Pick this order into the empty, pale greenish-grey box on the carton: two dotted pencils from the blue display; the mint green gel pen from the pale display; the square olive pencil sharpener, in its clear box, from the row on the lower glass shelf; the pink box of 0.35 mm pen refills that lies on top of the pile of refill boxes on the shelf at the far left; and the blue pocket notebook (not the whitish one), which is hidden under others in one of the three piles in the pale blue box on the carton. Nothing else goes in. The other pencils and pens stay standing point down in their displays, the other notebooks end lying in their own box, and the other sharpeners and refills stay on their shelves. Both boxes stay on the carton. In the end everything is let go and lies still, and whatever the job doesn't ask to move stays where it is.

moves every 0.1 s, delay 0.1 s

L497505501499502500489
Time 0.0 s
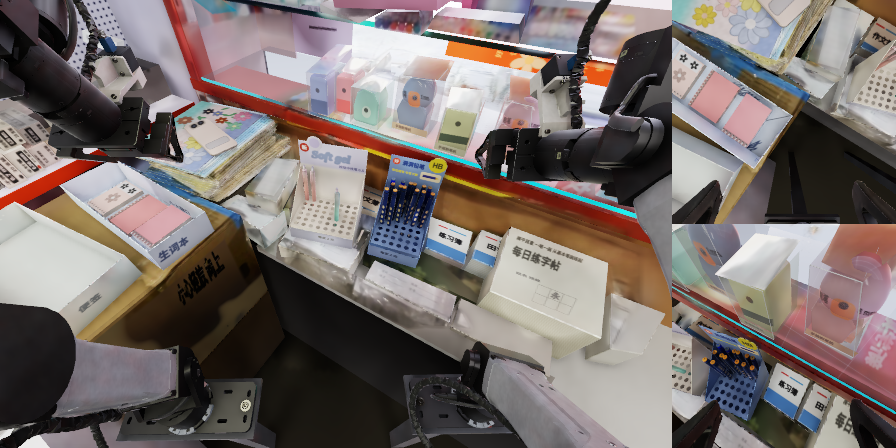C548 R566564344499557582600499502093 L428564340499589546600500501093

L494509503498505501489
L487520507496510501494
L482529511494515502500
L476542515491523502500
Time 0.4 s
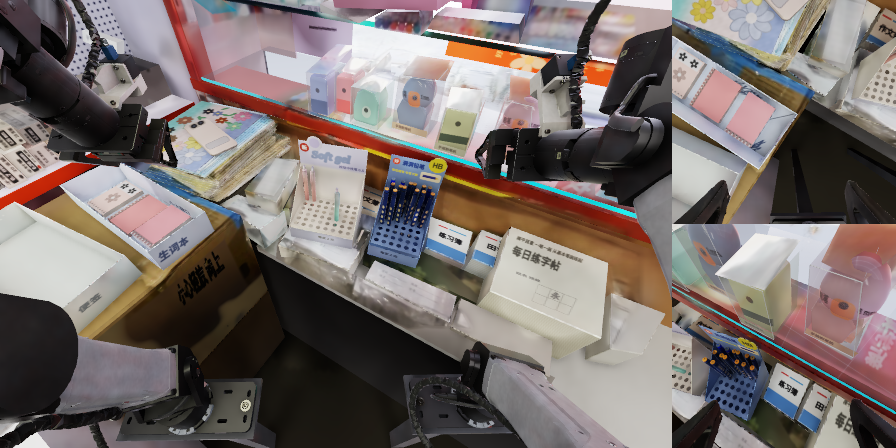C548 R566564344499557582600499502093 L424569341500591542600501497083

L473549518490529503500
L471554519490533503500
L472556518491536503500
L478549515493533503500
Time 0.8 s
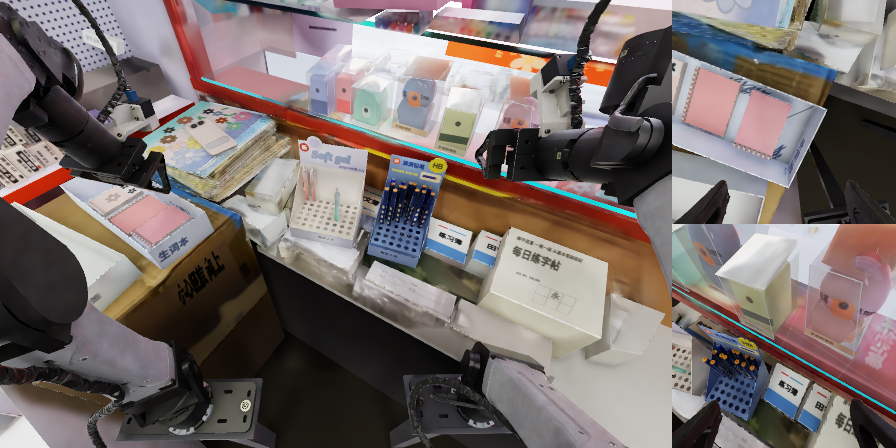C548 R566564344499557582600499502093 L414587345507596526596501472083

L482542513494530502500
L489529509497524502500
L491521506498518501500
L495511502499511501500
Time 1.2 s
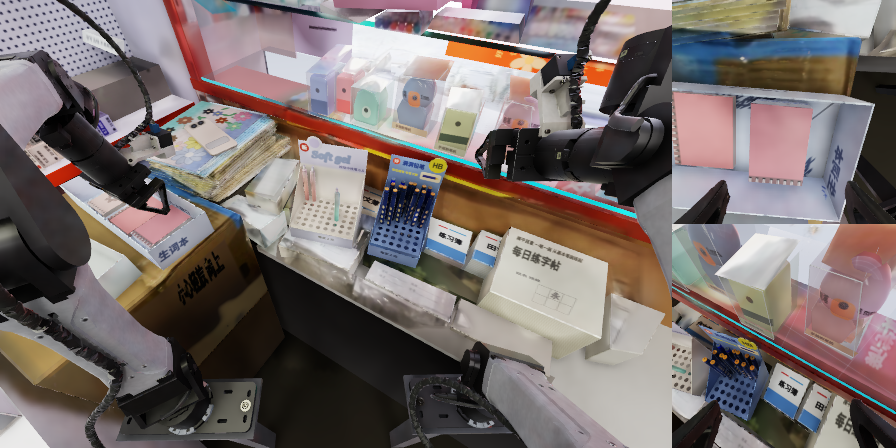C548 R566564344499557582600499502093 L409599349510598519586501449083

L498506499499507500500
L500504497498504499500
L501504496498502498500
L501504496498501498500
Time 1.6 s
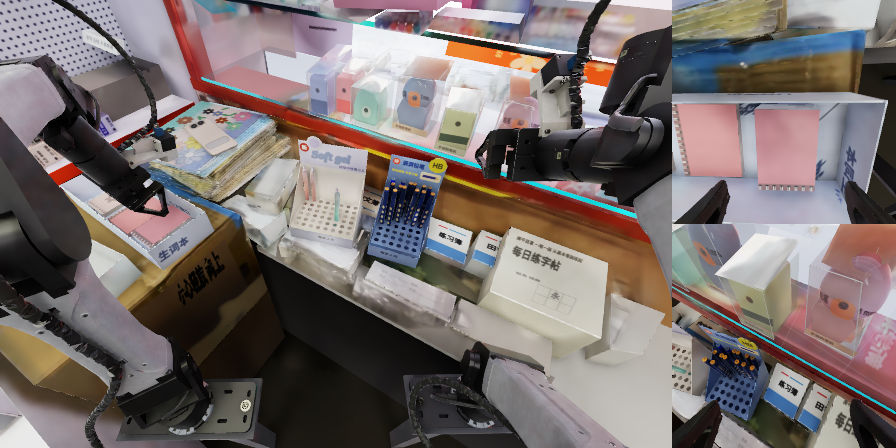C548 R566564344499557582600499502093 L408599350509598519583503445083

L501504496497501498500
L501504496498501498500
L501503497
L501500497
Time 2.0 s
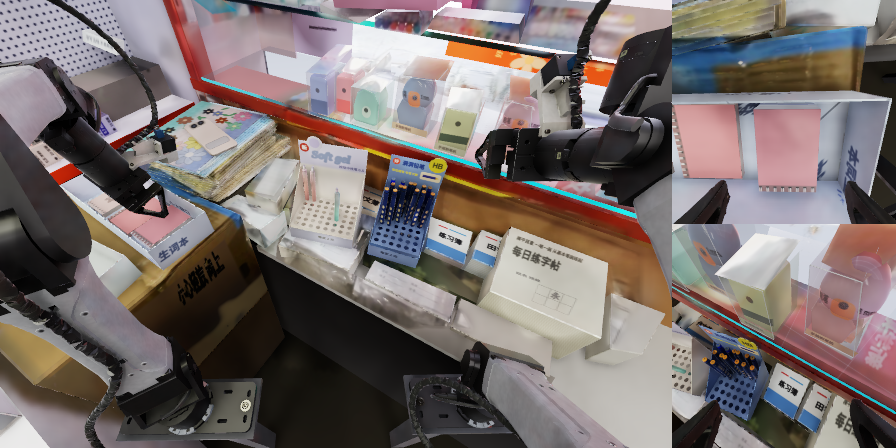C548 R566564344499557582600499502093 L407600350510598518583502444083

L502500498
L503500499
L503500499
L502500500
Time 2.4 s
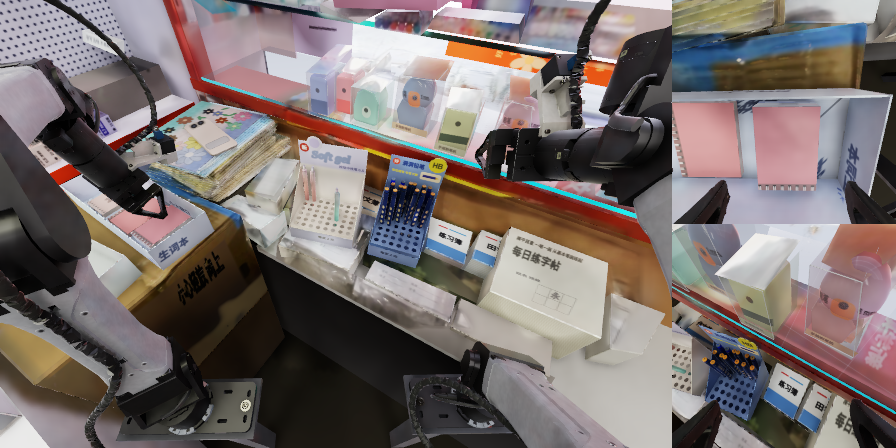C548 R566564344499557582600499502093 L407600349510598518583501444083

L502499500
hold
hold
hold
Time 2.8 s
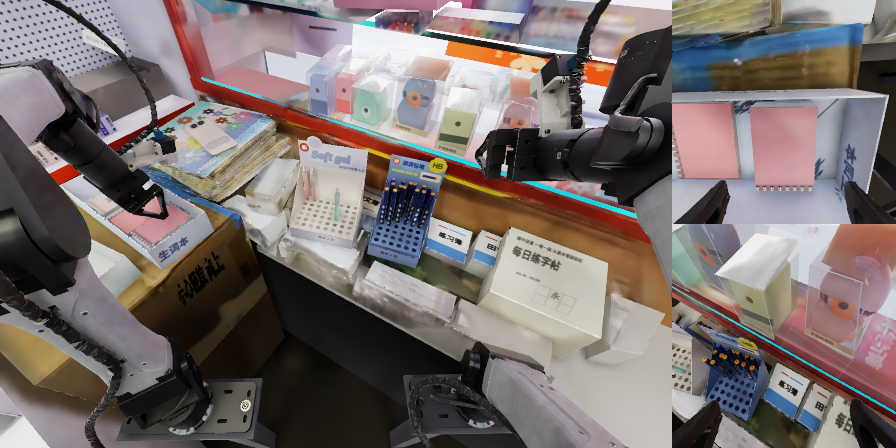C548 R566564344499557582600499502093 L408601349511598517583500444083

hold
L499506500
L499514500500498500500
L498527500
L496535502501497501500
L494532505503497502500
L492526508504497503500
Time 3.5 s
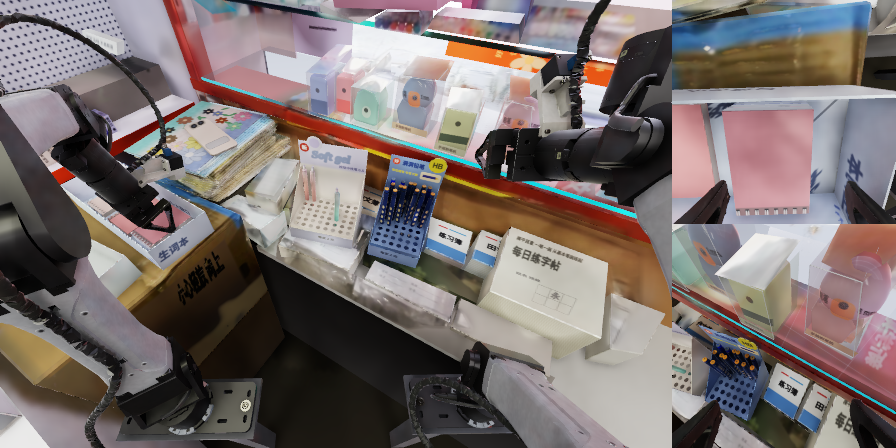C548 R566564344499557582600499502093 L409611346513598513583496444083

L491513510505498503500
L493511508503498502500
L494511506
L496510504
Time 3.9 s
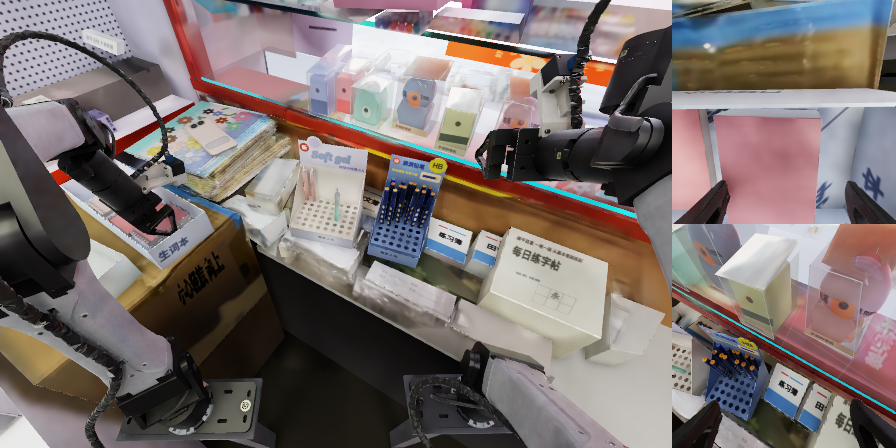C548 R566564344499557582600499502093 L408612348511598517583500445083

L497510503
L497510502
L498509501
L500507499
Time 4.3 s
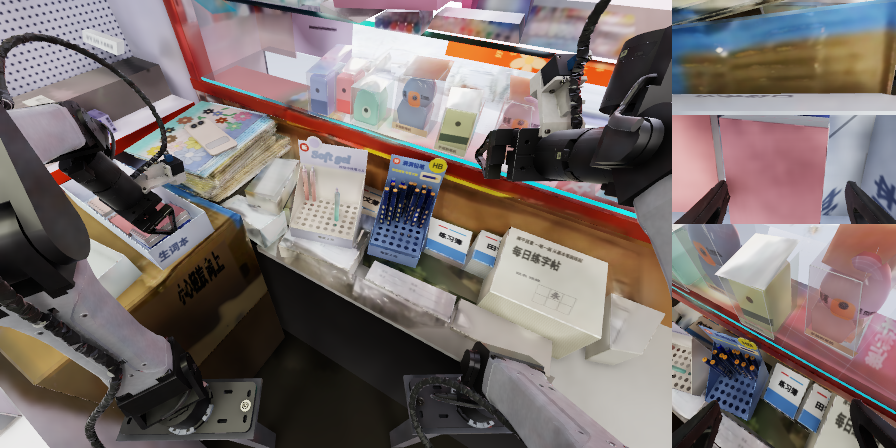C548 R566564344499557582600499502093 L407613350510597520584503446083

L502505496497500499500
L504504494497500499500
L504504493497500498500
L504503493497500498500
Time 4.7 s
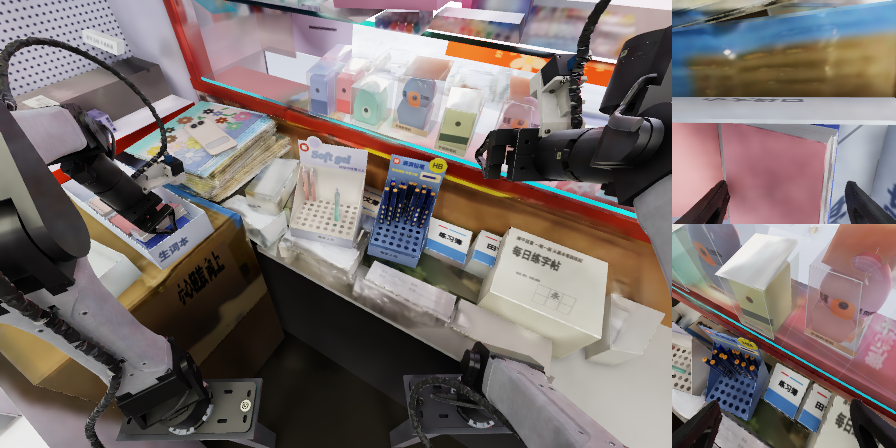C548 R566564344499557582600499502093 L406614351509597521584504446083

L505503493496500498500
L505502493496500498500
L504502493496500498500
L504502493497500498500
L504502493497500498500
L505499493497500498500
L505496493497500498500
L503493494497500498500
L502489495497500498500
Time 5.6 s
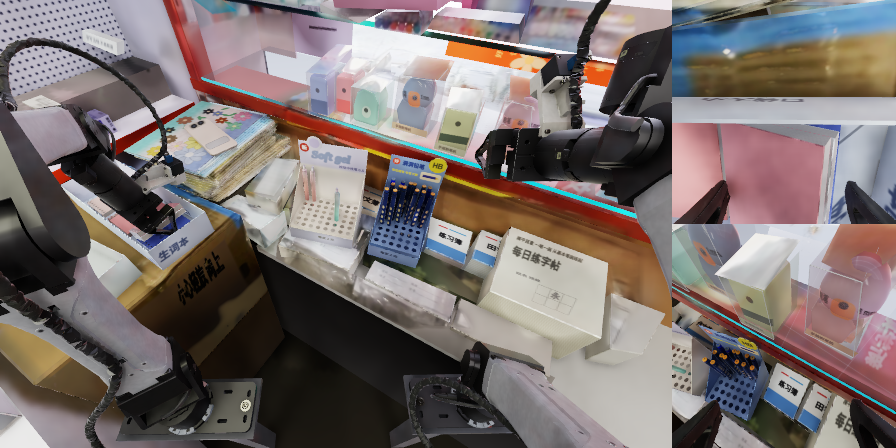C548 R566564344499557582600499502093 L406614350510598519584502446083

L499486499
L495483504
L493485506
L492486508504500503500
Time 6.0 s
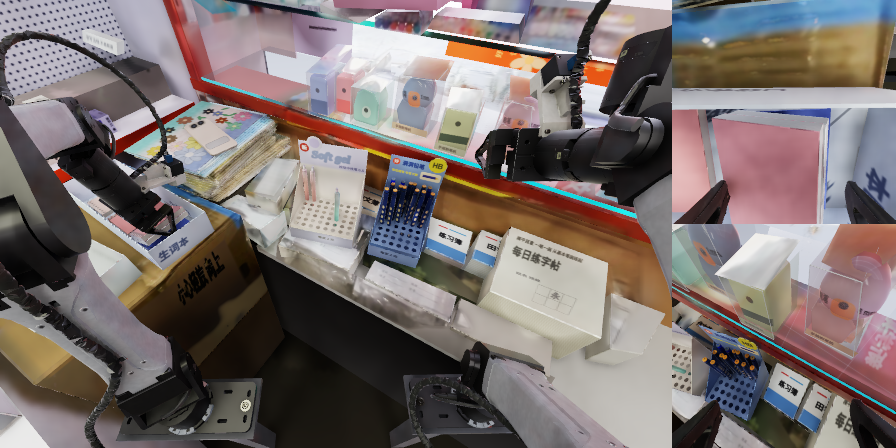C548 R566564344499557582600499502093 L408612347513598513584495446083

L492488510506500504500
L491489511506500504500
L491489511506500504500
L491489511507500504500
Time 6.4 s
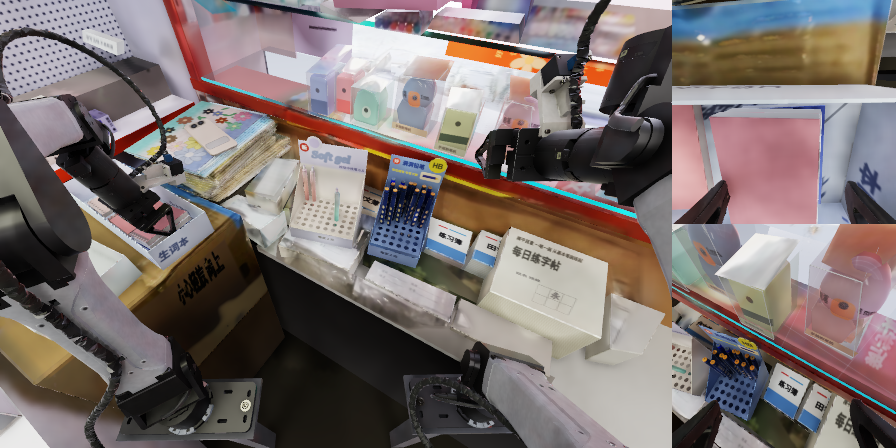C548 R566564344499557582600499502093 L408612347514598512584495446083

L491490512507500504500
L490491512507500504500
L491492512507500504500
L493493510506500504500
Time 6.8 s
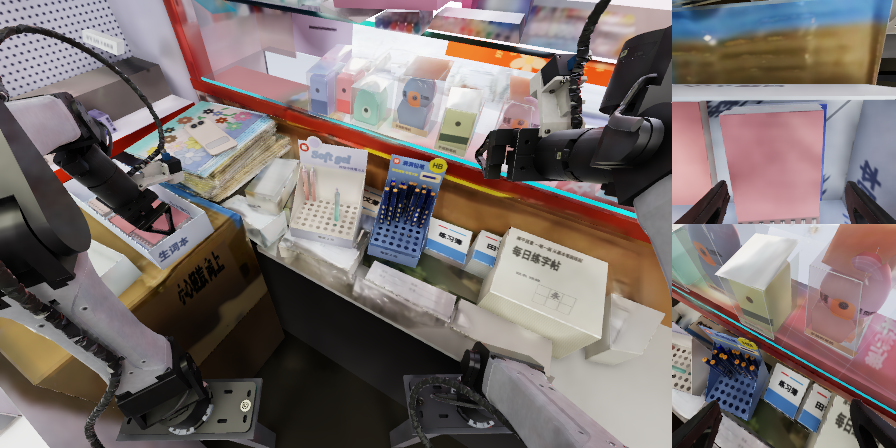C548 R566564344499557582600499502093 L407611348513598514584497447083

L496495507504501503500
L498496504502501502500
L499496502
L500497500
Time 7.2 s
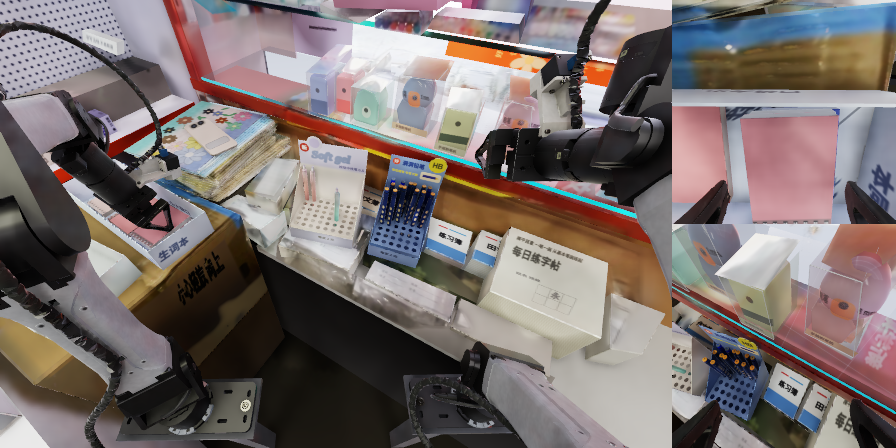C548 R566564344499557582600499502093 L406610350511598517584500446083

L501498499
L501499499
hold
hold
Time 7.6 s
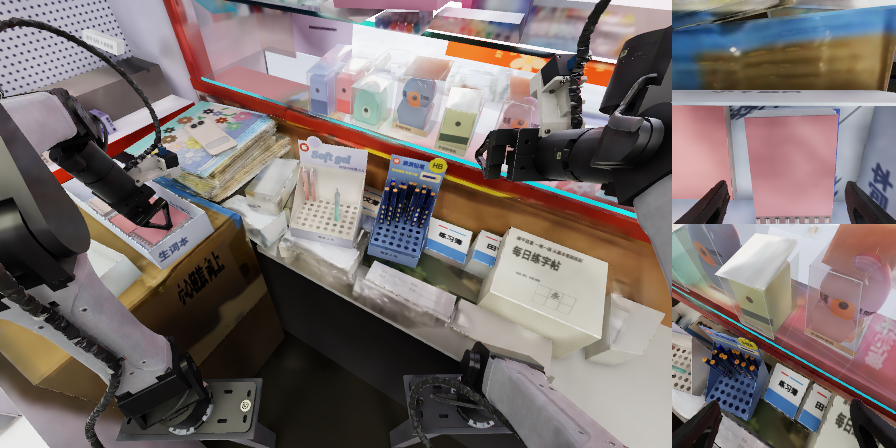C548 R566564344499557582600499502093 L405609350510598517584501446083

hold
L501505499500498500500
L502510498
L503516497500496499500
L503520496499495499500
L502516497499495499500
L501509499500496499500
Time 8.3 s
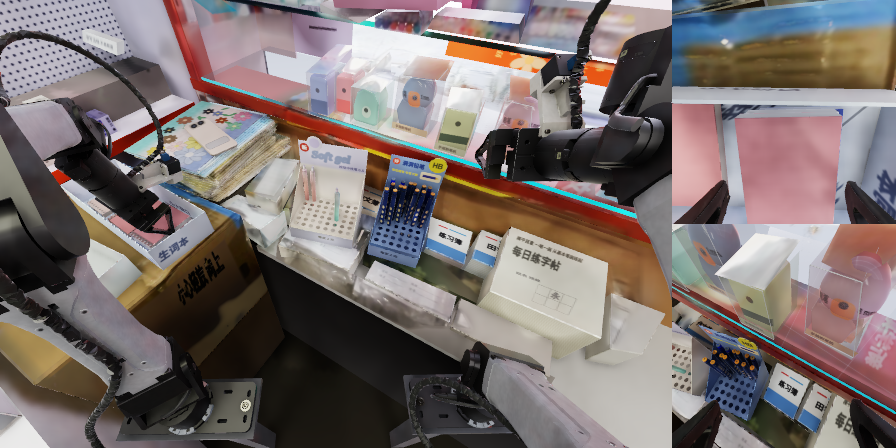C548 R566564344499557582600499502093 L406613349510598517585500448083

L501505500500497499500
L502505499
L502505497
L502505497
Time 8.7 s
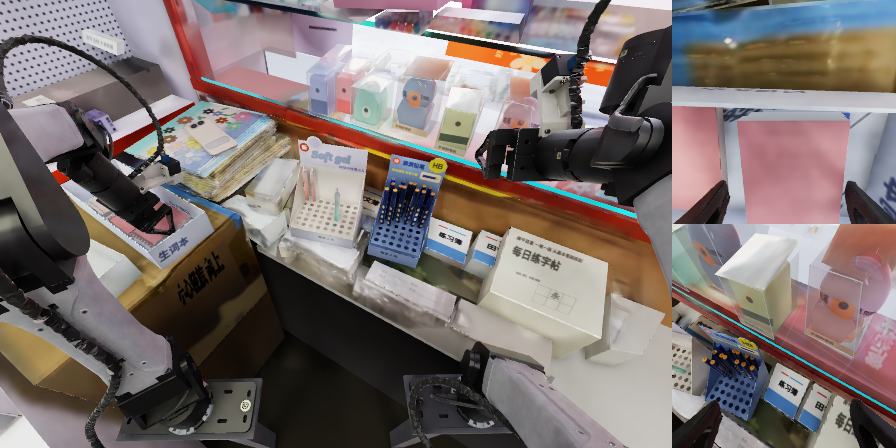C548 R566564344499557582600499502093 L405614349509598518586501449083

L502504497
L502503499
L502501499
hold
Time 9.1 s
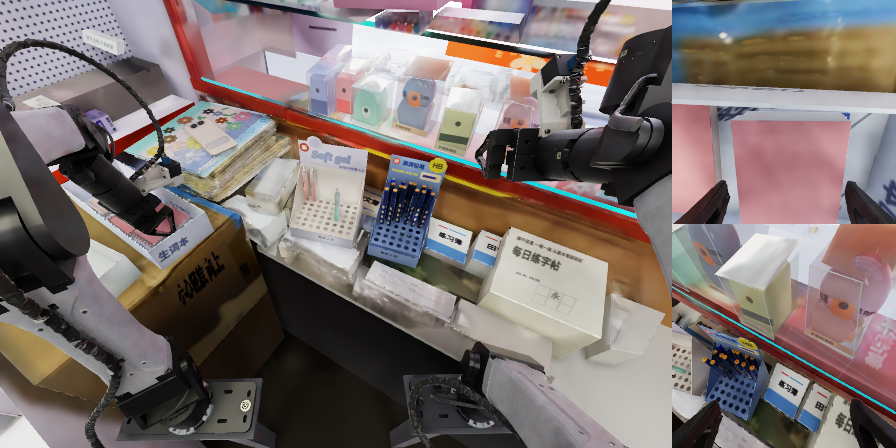C548 R566564344499557582600499502093 L406615349510598518587500450083

hold
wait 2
L500500500500500500494
L501500500500500500494
L500500500500500500488
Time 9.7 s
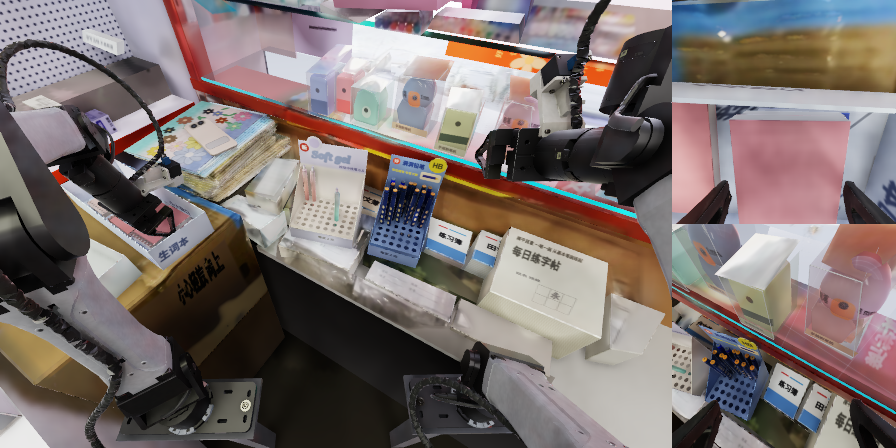C548 R566564344499557582600499502093 L406615348510598518587500450078

L500500500500500500488
L500500501500500500488
L500500501500500500488
L500500500500500500488
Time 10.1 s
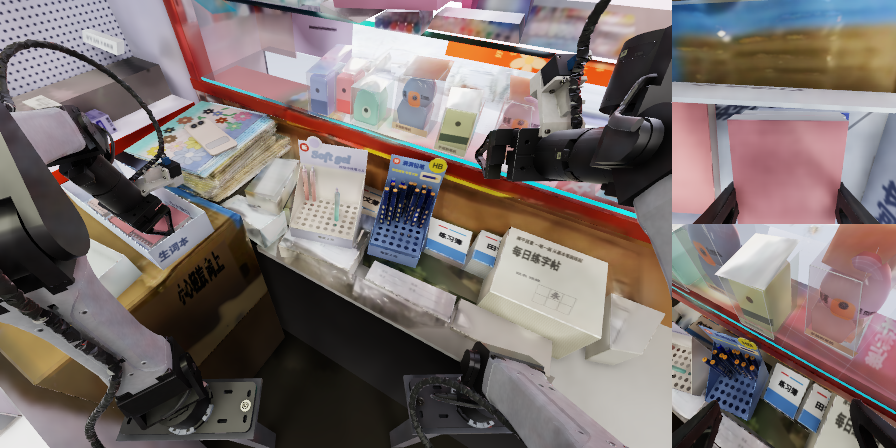C548 R566564344499557582600499502093 L406615348510598518587500450066

L500500500500500500494
L500500500500500500494
L500494500500500500494
L500487501500500500504
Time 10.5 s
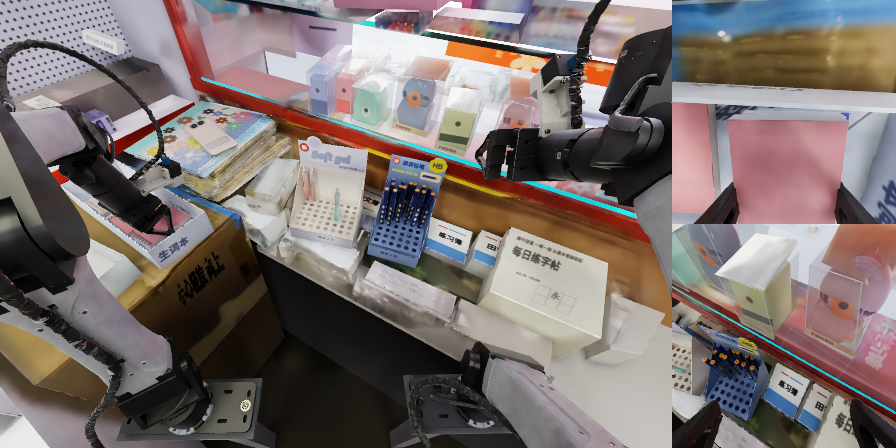C548 R566564344499557582600499502093 L406615348510598518587500450065

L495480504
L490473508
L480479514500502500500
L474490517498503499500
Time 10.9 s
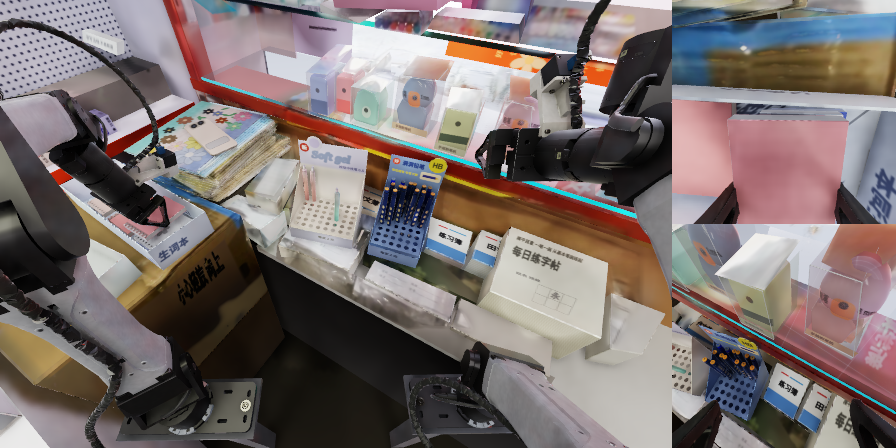C548 R566564344499557582600499502093 L404606352508597521587504450065

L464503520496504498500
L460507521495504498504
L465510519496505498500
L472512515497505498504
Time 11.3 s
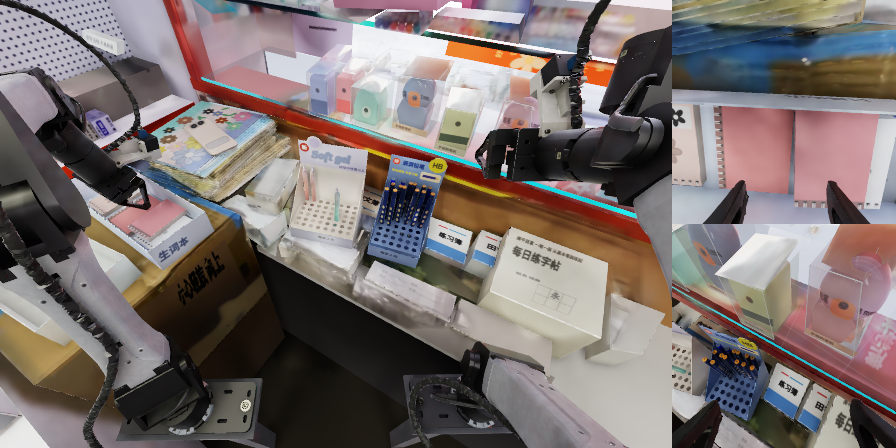C548 R566564344499557582600499502093 L391606361508598520586504449055

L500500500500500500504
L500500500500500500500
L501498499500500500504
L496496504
